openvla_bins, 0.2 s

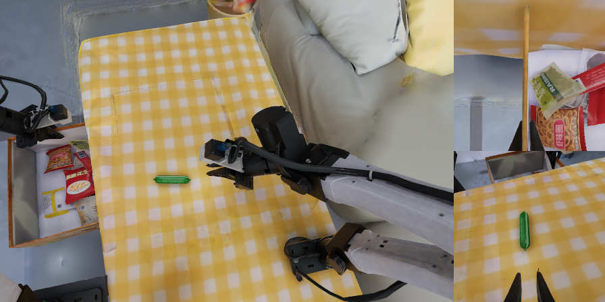R -33 42 536, -85 16 50, 2 -94 35, 14. L -484 -47 677, 31 21 93, 29 91 -30, 4. Camera 612, 9 -34 -93

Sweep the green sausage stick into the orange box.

128 128 128 128 128 128 36 128 128 128 128 128 128 0
